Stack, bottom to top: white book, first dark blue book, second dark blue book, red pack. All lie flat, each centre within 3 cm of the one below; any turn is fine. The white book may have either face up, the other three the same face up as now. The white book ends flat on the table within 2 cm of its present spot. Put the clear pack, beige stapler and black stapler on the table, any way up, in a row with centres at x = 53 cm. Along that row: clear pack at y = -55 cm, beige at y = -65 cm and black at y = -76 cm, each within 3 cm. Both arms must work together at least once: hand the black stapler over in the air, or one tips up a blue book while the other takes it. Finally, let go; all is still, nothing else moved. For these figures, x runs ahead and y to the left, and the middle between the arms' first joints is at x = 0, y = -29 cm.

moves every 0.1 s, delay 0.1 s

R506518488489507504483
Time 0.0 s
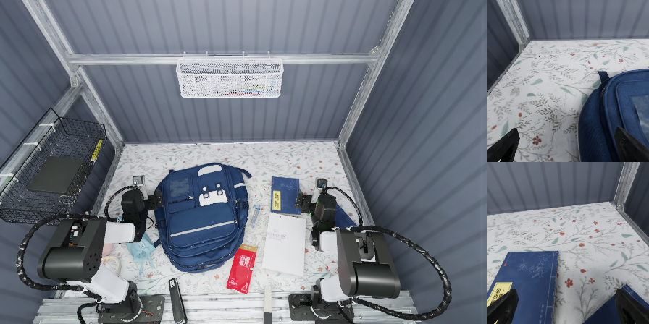C551 R566703373507538592599507489089 L397706380479540589598511518094

R511537475477514508483
R516544460467523512491
R517541451463529514500
R515530448463532516500
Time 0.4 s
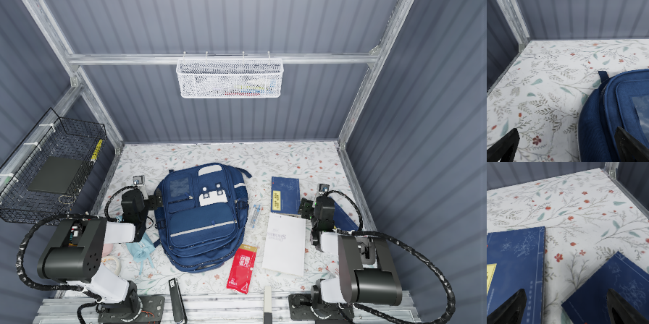C551 R569713364518563575594511468077 L397706380479540589598511518094

R513525445463534517500
R509520441462535518500
R504516439462535518500
R500510440463535518500
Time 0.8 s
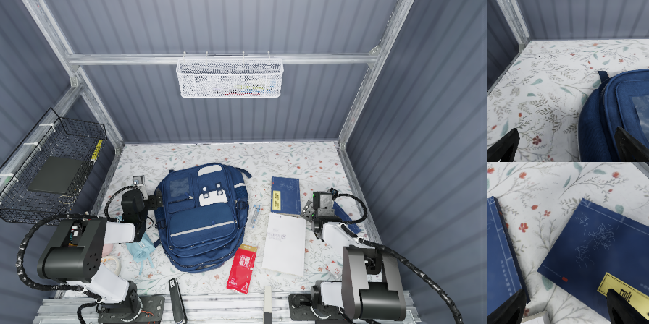C551 R572716353524586545577512437077 L397706380479540589598511518094

R497508441462535519500
R496505448465532518500
R494501456469529517500
R496498475480520512500
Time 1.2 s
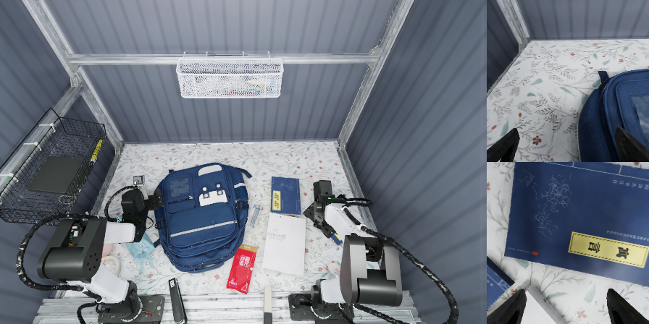C551 R572716345519597517556503417077 L397706380479540589598511518094

R499497491490512508500
R499498495495507504500
R499499494496504503500
R497500493495502503500
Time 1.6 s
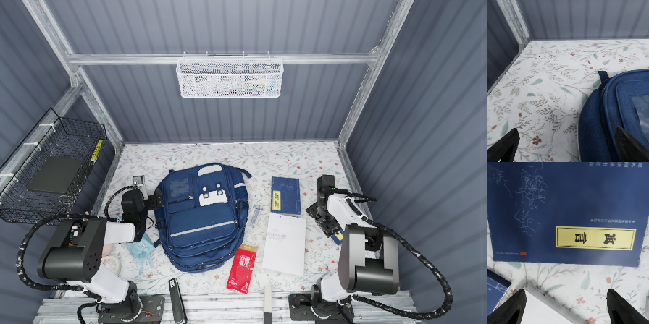C551 R573715344516598510548502413077 L397706380479540589598511518094

R497500493495502502500
R498500493496502502500
R498500493496502502500
R498500494496501502500
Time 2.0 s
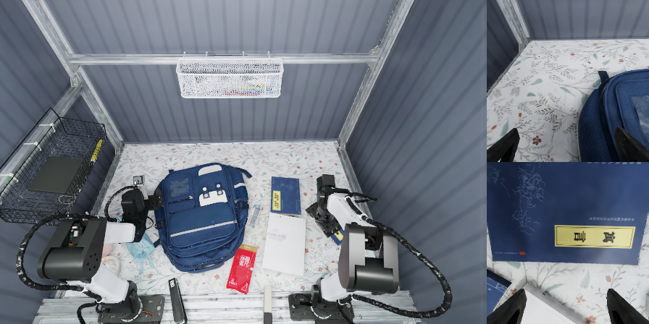C551 R572715344515599509548501412077 L397706380479540589598511518094

R499500496497501501500
R499500497
R500500497
R500500499
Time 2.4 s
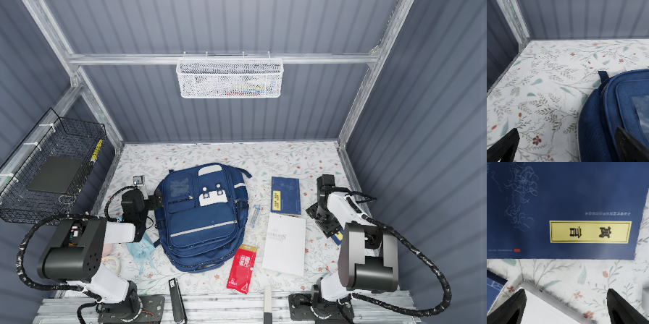C551 R572715343514599506547499412077 L397706380479540589598511518094

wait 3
R501504505503499500500
R503507510505499500500
R504516511506499499500
R504526509505499499500
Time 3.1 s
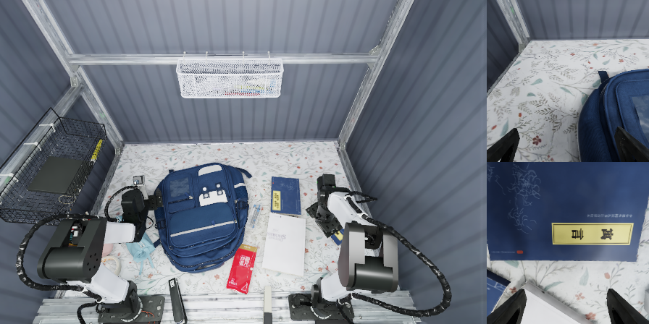C551 R573717345514599509546502411077 L397706380479540589598511518094

R501532502502499500500
R501532499500499500500
R500524496499498500500
R499519493498498500500
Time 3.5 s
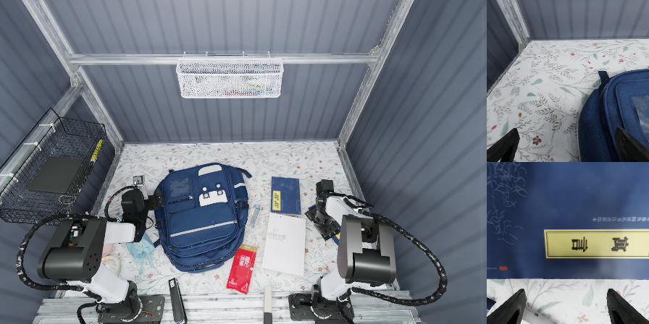C551 R573725343514599507545500411077 L397706380479540589598511518094

R499511494
R500508496
R500503497
R500500497
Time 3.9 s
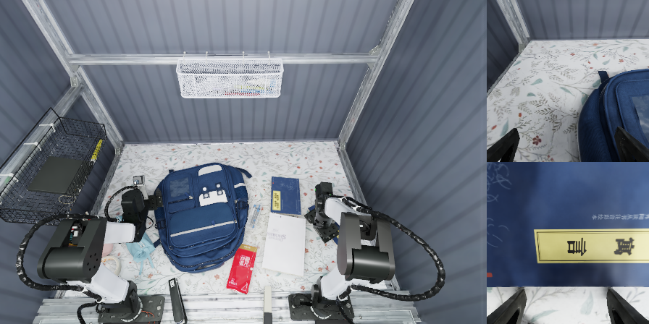C551 R573726343513599507545500411077 L397706380479540589598511518094

R500500497
R500500497
R500500497
R500500497
R500500497
R500500497
R499500497
R499500497
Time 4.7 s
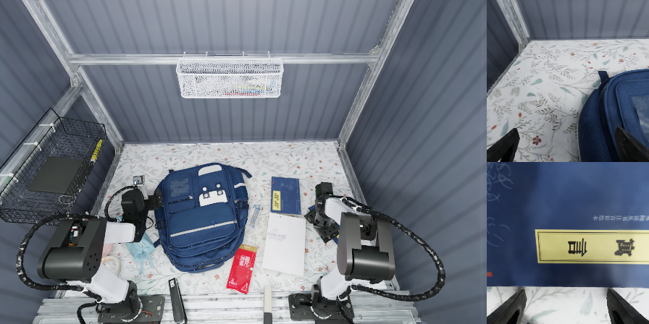C551 R573726343513599507547500412077 L397706380479540589598511518094

R499501498
R500500499
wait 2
R502501501
R503501502499500500500
R508501506498501500500
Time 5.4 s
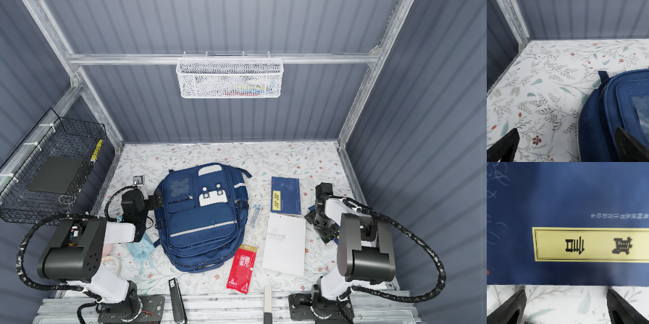C551 R573726342513599506547499412077 L397706380479540589598511518094

R512500510498502500500
R515500517498507500500
R516501521498510500500
R516501526498515499500
